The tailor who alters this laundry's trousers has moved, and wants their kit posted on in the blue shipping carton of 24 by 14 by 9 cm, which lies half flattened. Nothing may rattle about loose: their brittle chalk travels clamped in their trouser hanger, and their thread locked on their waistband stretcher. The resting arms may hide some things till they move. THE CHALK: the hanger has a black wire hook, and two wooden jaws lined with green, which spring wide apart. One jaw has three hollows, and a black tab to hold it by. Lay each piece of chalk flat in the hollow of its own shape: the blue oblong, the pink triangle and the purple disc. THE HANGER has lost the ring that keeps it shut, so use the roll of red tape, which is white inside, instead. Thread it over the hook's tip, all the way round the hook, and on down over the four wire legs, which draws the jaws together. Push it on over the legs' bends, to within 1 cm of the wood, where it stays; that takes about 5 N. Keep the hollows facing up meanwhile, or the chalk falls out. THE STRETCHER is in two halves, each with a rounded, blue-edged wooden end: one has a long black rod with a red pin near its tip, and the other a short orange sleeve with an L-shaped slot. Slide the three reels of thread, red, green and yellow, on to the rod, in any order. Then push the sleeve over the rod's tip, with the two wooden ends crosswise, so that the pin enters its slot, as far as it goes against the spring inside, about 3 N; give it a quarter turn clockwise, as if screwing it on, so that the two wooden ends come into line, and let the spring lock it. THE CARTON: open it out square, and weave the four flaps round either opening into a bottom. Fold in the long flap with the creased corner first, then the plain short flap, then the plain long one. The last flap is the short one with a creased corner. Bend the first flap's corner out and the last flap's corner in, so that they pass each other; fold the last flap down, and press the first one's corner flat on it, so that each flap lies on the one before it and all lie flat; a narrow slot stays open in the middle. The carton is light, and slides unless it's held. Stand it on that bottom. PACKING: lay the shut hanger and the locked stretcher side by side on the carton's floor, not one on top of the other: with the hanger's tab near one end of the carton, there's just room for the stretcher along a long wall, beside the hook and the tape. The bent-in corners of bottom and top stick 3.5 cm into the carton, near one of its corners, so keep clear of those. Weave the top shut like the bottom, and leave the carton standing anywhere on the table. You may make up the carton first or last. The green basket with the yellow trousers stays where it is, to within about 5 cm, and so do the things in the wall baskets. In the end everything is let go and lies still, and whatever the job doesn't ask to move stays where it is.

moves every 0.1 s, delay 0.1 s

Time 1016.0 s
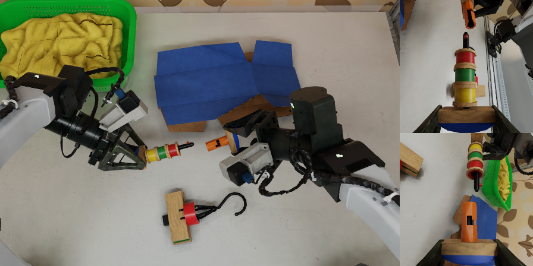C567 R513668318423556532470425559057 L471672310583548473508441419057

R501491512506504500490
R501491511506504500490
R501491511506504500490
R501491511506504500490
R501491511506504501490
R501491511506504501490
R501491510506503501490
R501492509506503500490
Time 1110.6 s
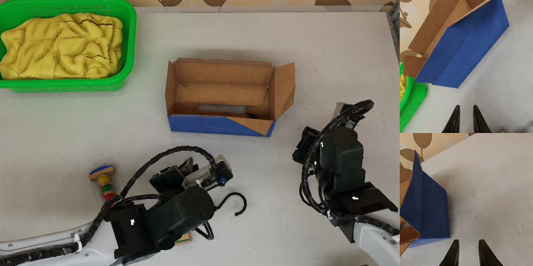C567 R557683329499559581592532478026 L494677310522553582561558446018

R465495486505468494513 L467495486489475491509
R465495485505468494509 L466498485489475491506
R465496484504468493513 L466500485489475492510
R465499482503468493509 L466500485489474492507
R466502479502468493513 L465502485489474492505
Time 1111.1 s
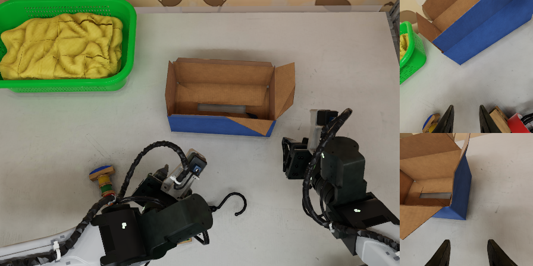C567 R547683324476558578596524512047 L484676304508562578582540459033

R467503478502468493509 L465503484489475492500
R467504477502468493512 L464506484489475492500
R467504476502468494508 L466508482488476492500
R468504476501468494507 L468512481487476492500
R468503476501468494500 L468514481486476492500
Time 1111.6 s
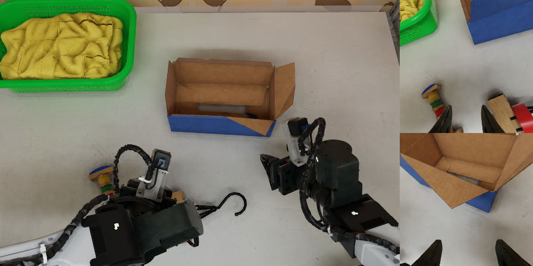C567 R537685317457561567589514544065 L473677299495570571595525483036

R468503476501468494500 L468517480486477492500
R467499477502468494500 L466520480486476492500
R467495480503468495500 L464525479485476493500
R467494480503468496500 L462530477484477494500
R469495479502469496500 L463533477484477495500
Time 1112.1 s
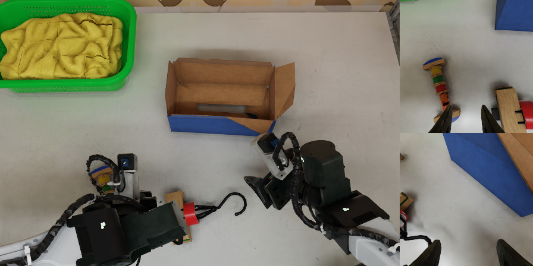C567 R527689309443567548569507572067 L464681294489580559599507509036

R469496478501469496500 L464534476484477494500
R469496477501469496500 L468538482486480495500
R470497477501469496500 L471542487487483496500
R471498476501469496500 L482532492490490499500
R472498476500469496500 L492519494493495500500
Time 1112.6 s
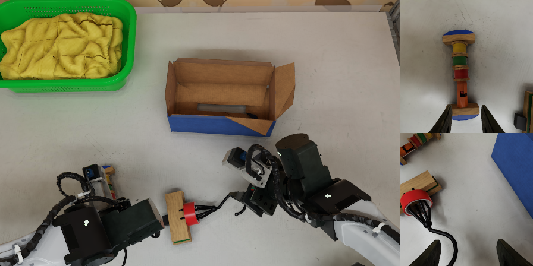C567 R517690302437573527541501591067 L452693289484588545594499534036

R472498475500469496500 L498509494495499501500
R473497475499469497500 L495508494495500503500
R474498474499470497500 L493508493494500504500
R477498475498473497500 L491508492494500505500
R482498478498478498500 L491508492494500506500
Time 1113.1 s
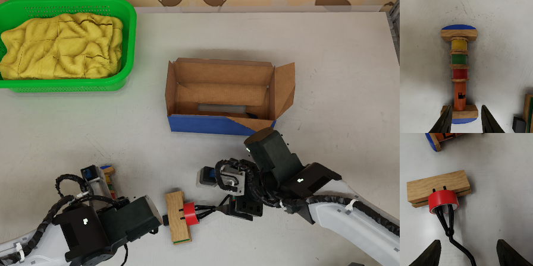C567 R506692295439579505504497600067 L453695290487589544593495537036

R486499482497484499500 L490508493495500506500
R489500485497488501500 L490507493495501506500
R490501486496490501500 L490507493495501506500
R490500488496492502500 L490508493494501506500
R489499490496492502500 L490508493494501506500
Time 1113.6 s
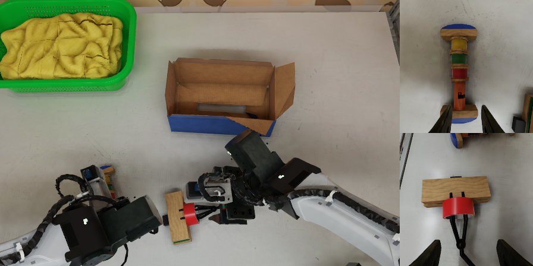C567 R503694292442581497491497600067 L453695290487589544593495537036

R488498491497493502500 L490507493495501506500
R488498491497493503500 L490507493495501506500
R490497492497494503500 L490507493495501506500
R492495495497496503500 L490507493495501506500
R492493496498496504500 L490507493495501506500
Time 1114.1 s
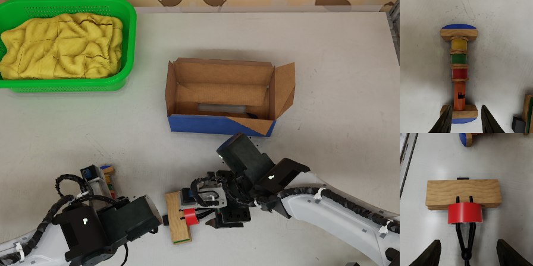C567 R501696290443582493486498599067 L453695290487589544593495538036

R493492496498497504500 L490507493495501506500
R493492496498497504500 L491507493495501506500
R494492496498497504500 L492506494496501505500
R494492496498497504500 L494505496497501504500
R494492497498497504500 L495503497497501503500
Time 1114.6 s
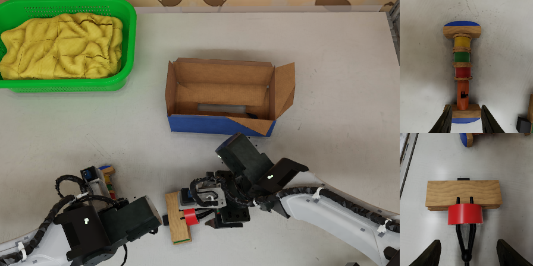C567 R501696289444582493485498599067 L452696289486590542593497538036

R494493496498497504500 L496502497498501503500
R494493496498497504500 L496502498498501503500
R494492497498497504500 L497502498498501503500
R494493496498497504500 L497502498498501503500
R494493496498497504500 L497502498498501503500
R494493496497497504500 L497502498498501503500
R494493496497497504500 L497502498498501503500
R494493496497497504500 L498501498
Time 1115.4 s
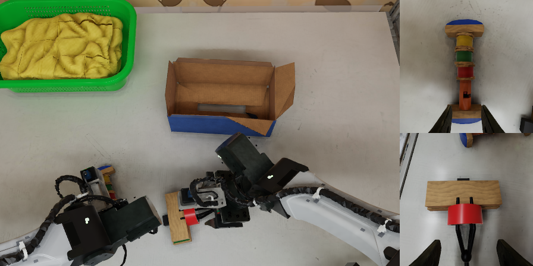C567 R501696290443582493485498599067 L451696288484590541593499537036

R494493496497497504500
R494493496497497504500
R495494496498498503500
R498496496498498502500
R500498497 L501499501
